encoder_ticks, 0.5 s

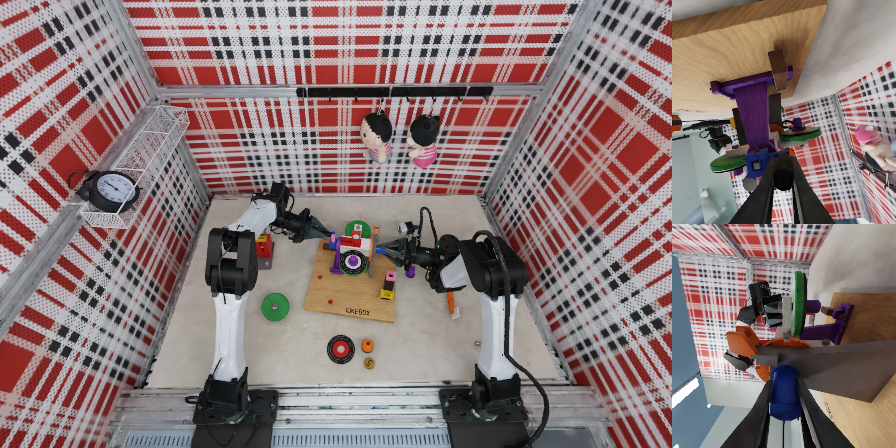R joints 7 128 51 85 -72 92, 398 -92 128, 19 98 4, 8 2 -100, 26. L joints -8 133 110 -54 60 -88, 461 91 129, -1 -87 -49, 95 -16 26, 17. Camera -126 56 880, 64 0 -77, -1 -100 0
2128,3509,2626,3011,1232,3093,26,1957,3562,3302,1437,2727,1052,17

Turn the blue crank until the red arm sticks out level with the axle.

2131,3501,2626,2990,1230,3077,38,1957,3562,3302,1437,2727,1052,0
